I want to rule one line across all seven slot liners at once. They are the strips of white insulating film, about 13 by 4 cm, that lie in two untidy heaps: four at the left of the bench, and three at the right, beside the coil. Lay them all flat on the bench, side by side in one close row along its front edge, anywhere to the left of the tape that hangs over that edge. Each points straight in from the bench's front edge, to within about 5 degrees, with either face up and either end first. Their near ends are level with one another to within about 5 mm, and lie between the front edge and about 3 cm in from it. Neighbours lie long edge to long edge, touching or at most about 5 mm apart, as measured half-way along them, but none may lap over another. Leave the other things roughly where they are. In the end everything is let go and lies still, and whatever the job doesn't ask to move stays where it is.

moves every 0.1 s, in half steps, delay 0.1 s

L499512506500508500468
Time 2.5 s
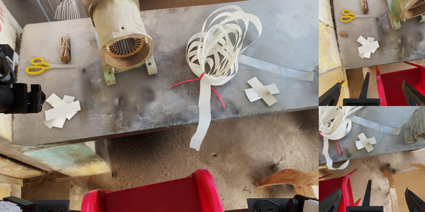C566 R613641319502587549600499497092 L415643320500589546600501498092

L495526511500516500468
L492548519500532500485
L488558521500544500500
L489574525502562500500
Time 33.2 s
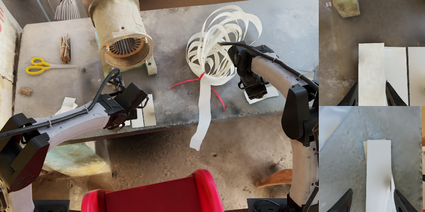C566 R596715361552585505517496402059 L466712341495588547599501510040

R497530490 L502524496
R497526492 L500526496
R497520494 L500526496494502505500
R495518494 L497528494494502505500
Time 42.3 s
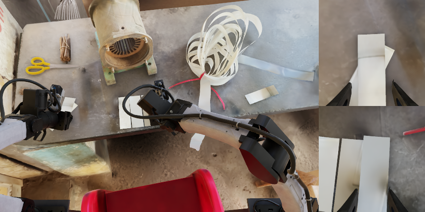C566 R501715340491586551598500519042 L410718337510589545598500479059

R504508500 L499504494
R504508500 L500504496
R504508500 L500504496
R504508500 L500504496
R504508500 L500504496
R502508500 L500504496
R502508500 L500504496
R502506500 L500504496
L500504496
L500504496
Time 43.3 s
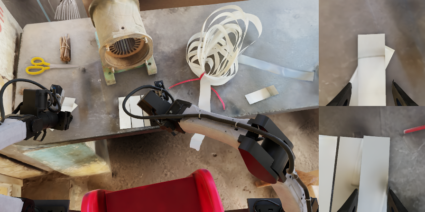C566 R502716340491586550598499519042 L410718337510589545598500479059

L500502496
R502500500 L500504496498500500476
R506500501500502500500 L500504496498500500476
R504498500 L504502496498502498488
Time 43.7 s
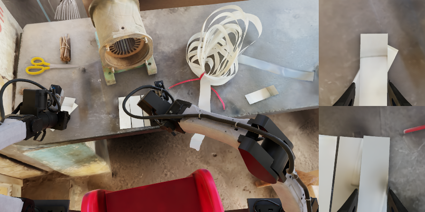C566 R502716340492586550598499519042 L409718337508589545598502481045

R502496500 L508502495498502498494
R500494502 L508502495498502498494
R500494502 L508502497498502498494
R500494502 L506502497500502498504
R500494502 L506500499
R500494500 L504502498
R500494500 L504502498
R500494502 L504502498
R500494502 L504502498
R498494500 L504502498
R498494500 L506502497
R500494502 L504502498
R500494502 L504502498
R500494502 L504502498
R498494500 L504502498
R498494500 L504502498
R498494502 L504502498
R500494502 L504502498
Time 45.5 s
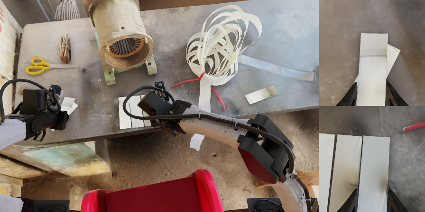C566 R502716340492586550598498518041 L409718337507589545598502481042

R500494502 L504502498
R498496502 L504502498
R498496500 L504502498
R498496500 L504502498
R498496500 L504502498
R500496502 L504502498
R500496502 L504502498
R498496500 L504502498
R498496502 L504502498
R499496506 L504502498
R499496506 L504502498
R498496504 L504502498
R498496504 L504502498
R498496504 L504502498
R498496504 L504502498
R498496504 L504502498
R498496504 L504502498
R498496504 L504502498
R498496504 L504502498
R498496504 L504502498
R498496502 L504502498
R498496502 L504502498
R496496502 L504502498
R496496502 L504502498
R496496502 L504502498
L504502498
L504502498
L504502498
L504502498
R500502498500502500519 L504502498
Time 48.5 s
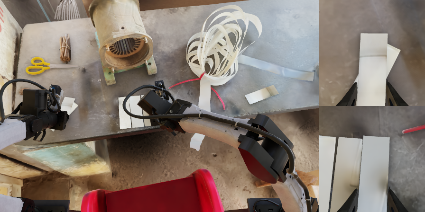C566 R502716340492586550598499518041 L409718337507589545598502481042

R500502498500502500519 L504502498
R500502498500502500511 L504502498
L504502498
L504502498
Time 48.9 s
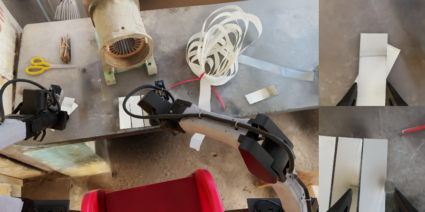C566 R502716340492586550598499518059 L409718337507589545598502481042

L504502498
L504502498
L504502498
L504502498
L504502498
L504502498
L504502498
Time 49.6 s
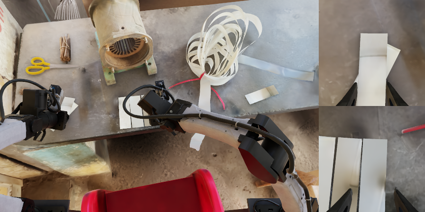C566 R502715340493586551599499517059 L409718337507589545598502481042

L504502498
L504502498
R498488502502500502500 L504494500502502498500
R496472504504500504500 L504486502504502498500
R497444506505504506500 L505472508508502497500
R497416508507510509500 L506458513514502496500
R525390507507528511500 L510440519518500496500
R557382504507544509500 L513422527520496498500
R595396504505556509500 L534412532518492498500
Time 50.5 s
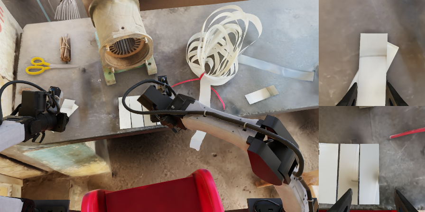C566 R507703339498586550600497507059 L410716334509590544598499482042

R620416511507564509500 L554404536518488500500
R645446518505570508500 L572402546520484502500
R661476514500572502500 L578404550522478502500
R664504512498570500500 L582414549522474502500
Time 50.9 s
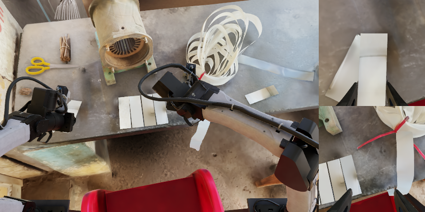C566 R527689341512585551597502474059 L421711332508591540599499483042

R664514512498570500500 L583426545520470502500
R663520514498568498500 L585442541518470500500
R661524516498568498500 L585454539516468500500
R657534519498566498500 L583460539516470500500
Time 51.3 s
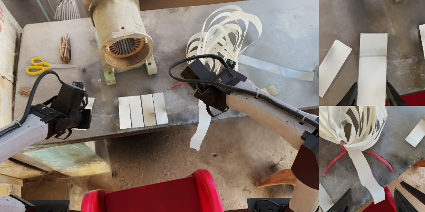C566 R552690346529586542581502441059 L436707332502592539600501492042

R655540521496566498500 L583466539518470498500
R649550522496564496500 L577474538518474498500
R644560524493564495500 L570480536518476498500
R625578522491558495500 L557486538518480498500
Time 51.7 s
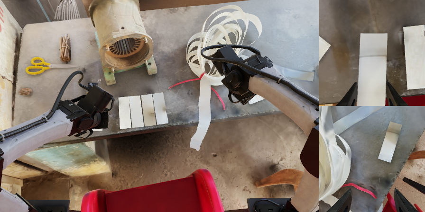C566 R574692351540586532558503419059 L446710332496592538600503501042

R608584526491552495500 L548490537520486496500
R579574525496534496500 L536490538520490496500
R561566523498520496500 L534488538520494496500
R540558514496508496500 L526484537518496498500
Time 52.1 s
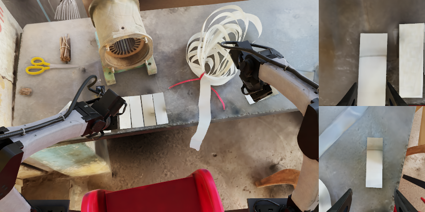C566 R592702357548586518534501406059 L451715332494592538600504508042

R527556503494502497500 L524482536518498498500
R516550496492500497500 L522474536520500496500
R513544487487498495500 L520470534518500498500
R514544482485498496500 L515470530516500498500
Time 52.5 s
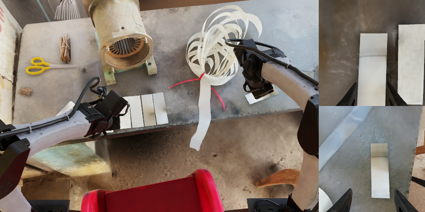C566 R594704359547586520532505405059 L452716333494592539600503509042

R514544482485498496500 L515470528516500500500
R512542483485498496500 L515472528516500500500
R512542483485498496500 L515470528516500500500
R510536483487498495500 L515472527514500498500
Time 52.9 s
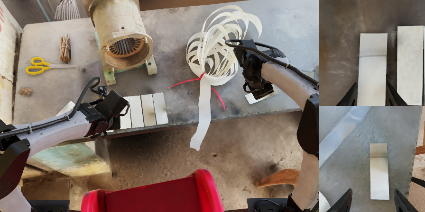C566 R595707358548586518532501405059 L452716333493591541600503509042

R507522489494498497500 L513476523510500497500
R504508498 L510482515506500497500
L505490508
L502494504
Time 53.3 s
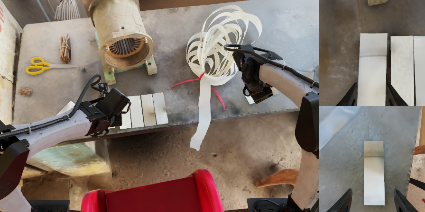C566 R595709357549586515533498406059 L454713336494589545600502509042

hold
hold
R512508503 L504502500
R523516508 L508506499500498500500
R533522506 L510508497
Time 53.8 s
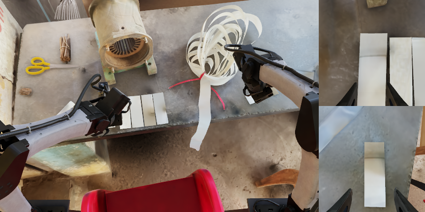C566 R596710358549586516533499406059 L454713336494589545600502509042

R531524507 L508512497500494500500
R523522504496496500500 L504514496498494500500
R510522501496496500500 L502514498498494500500
R502520498 L502512498
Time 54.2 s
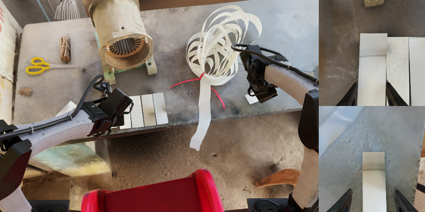C566 R602713359549585516532499405059 L456713336494589546599502510042

R496522496 L502514496498494500500
R496522496 L502514496
R496522498 L502514496
R496516498 L500510498
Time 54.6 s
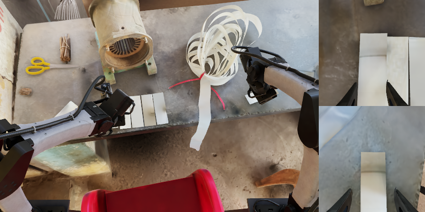C566 R602716359549585516533499406059 L456714336493589545599501512042

R496514498 L500510498
R496514498 L500510498
R496512498 L500510496
R496510496 L500508496
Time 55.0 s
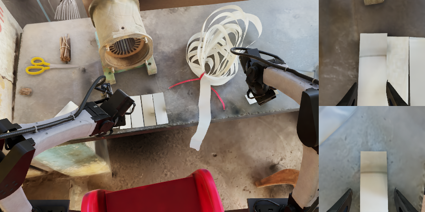C566 R602718359550585516533499406059 L456715336493589545599502512042

R496506498 L500504498
R496506498
R496506498
R496504498
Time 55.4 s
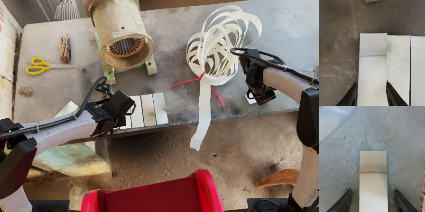C566 R602718359550585516533499406059 L456715336493589545599502513042

R496504498
R496504498
R496504498
R496504498
R496504498
R498504498
R498504498
R498504498
R498504498498500500476 L498500500500500502519
R498504498498500500476 L498500500500500502519
R498504498498500500488 L500500500500500500511
R498504500498500502495
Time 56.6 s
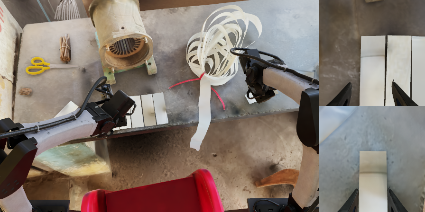C566 R602718359550585517533499406041 L456715336492589545599502513059

R498504500498500502495
R498504500498500502495
R498504500500500502505
R498504500
R498504498
R498504496
R498504496
R498504496
R498504496
R498504496
R496490500502498502500 L502492502502500498500
R496476504506498501500 L502482504504500498500
R493450507510494501500 L505468506508500495500
R489424509512490501500 L507452509513500492500
R457400495512474501500 L499432512513506492500
R426376484514458498500 L489416511513514492500
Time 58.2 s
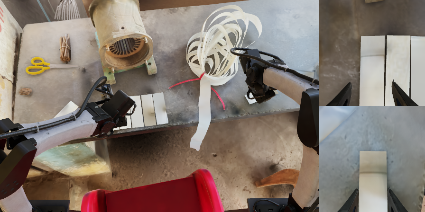C566 R601716359548586518537499407041 L457713336494588546599501513059

R390370474512444499500 L459420509509526495500
R374380470510438497500 L432434504504536500500
R369400466506438497500 L403458497498544504500
R367412466506438497500 L399472493497554506500
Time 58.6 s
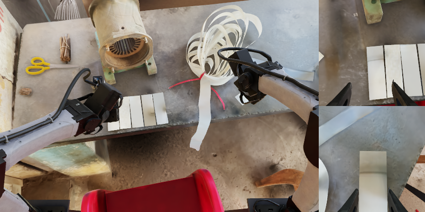C566 R581702353540585533564500423041 L448701338501586550600498501059

R366422469506438497500 L400480489497560506500
R362426473506438499500 L404484486498564504500
R357432482506438501500 L408492486498566504500
R350432492508438503500 L412498486498568502500
